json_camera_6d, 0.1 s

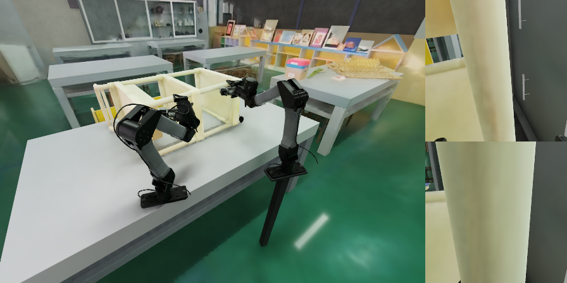R 93 -361 1127, -61 -58 54, 11 -74 -67, 31. L -190 -195 904, -57 -61 55, 17 -74 -65, 75. Camera 664, 0 -83 -56
{"right": {"position": [0.093, -0.361, 1.127], "rotation": [-0.782, 0.353, -0.514, 0.107, -0.736, -0.669], "gripper": 0.031}, "left": {"position": [-0.190, -0.195, 0.904], "rotation": [-0.801, 0.277, -0.530, 0.172, -0.742, -0.648], "gripper": 0.075}}

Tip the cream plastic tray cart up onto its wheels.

{"right": {"position": [0.093, -0.361, 1.127], "rotation": [-0.781, 0.353, -0.515, 0.108, -0.736, -0.668], "gripper": 0.000}, "left": {"position": [-0.229, -0.198, 0.901], "rotation": [-0.681, 0.434, -0.591, 0.111, -0.736, -0.668], "gripper": 0.076}}
